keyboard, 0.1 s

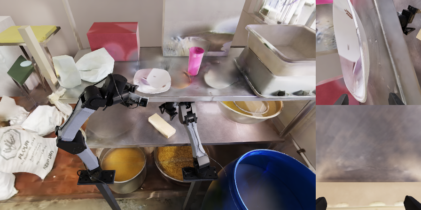R 72 973 866, -10 99 -11, 67 -1 -74, 92. L -108 536 638, 46 43 77, -25 90 -36, 49. Camera 1036, 0 70 71, 100 0 0

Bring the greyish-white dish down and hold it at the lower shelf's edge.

L> d4 f2 w5 x5
